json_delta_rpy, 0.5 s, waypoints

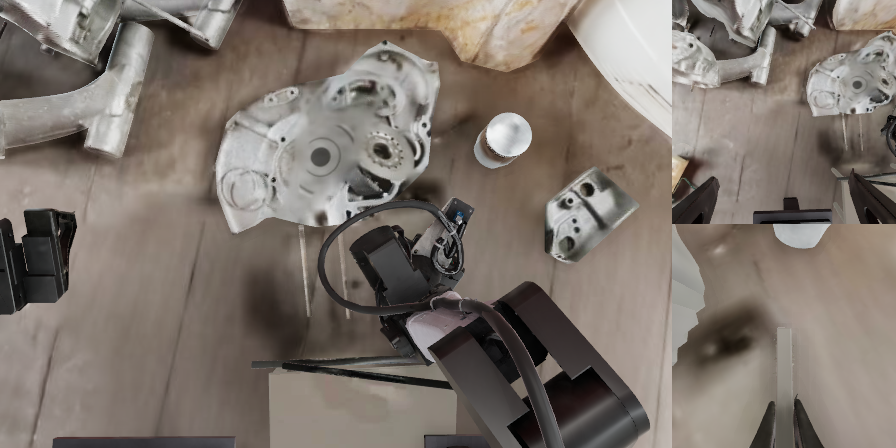R 310 -143 18, 55 -32 -77, -50 -87 0, 11. L 276 265 413, 46 -3 -89, -1 -100 3, 92. Camera 208 15 876, 15 -2 -99, 0 -100 2

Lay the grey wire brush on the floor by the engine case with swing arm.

{"right": {"position": {"x": -6.6, "y": 19.1, "z": 112.1}, "rotation": {"roll": -0.3, "pitch": 0.0, "yaw": -0.5}, "grip": 0.01}, "left": {"position": {"x": 0.1, "y": 0.0, "z": 0.1}}}
